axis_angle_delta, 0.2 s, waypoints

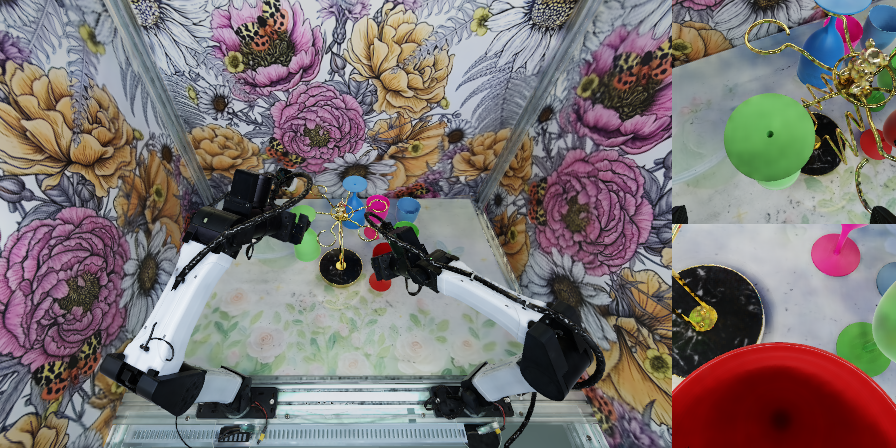R 340 -102 158, 60 22 -77, 36 -93 1, 80. L 331 160 361, 66 -33 -67, -43 -90 1, 93. Camera -128 50 878, 65 0 -76, 0 -100 0

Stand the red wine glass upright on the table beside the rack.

right position: -0.1 -0.1 -0.1; rotation: -0.03 0.81 -0.59 0.9; gripper: 3.9
left position: 0.4 0.3 0.4; rotation: 0.60 -0.55 0.58 0.9; gripper: 9.3
